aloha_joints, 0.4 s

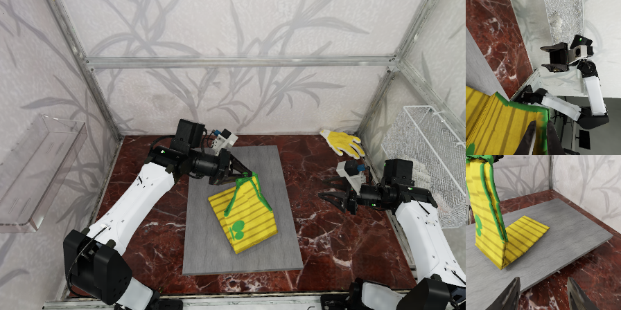R joints -12 65 55 -50 -66 -57, 265 -216 263, 43 83 -35, 88 -47 -2, 49. L joints -25 87 84 -41 62 -38, 267 16 339, -5 -94 -33, -23 -31 92, 12. Camera -145 65 897, 65 -2 -76, -2 -100 0
[-0.439, 1.517, 1.472, -0.718, 1.075, -0.663, 0.13, -0.212, 1.140, 0.959, -0.866, -1.158, -0.990, 0.54]

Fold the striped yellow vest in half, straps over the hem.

[-0.304, 1.723, 1.570, -0.891, 1.235, -0.359, 0.00, -0.212, 1.140, 0.959, -0.866, -1.158, -0.990, 0.54]
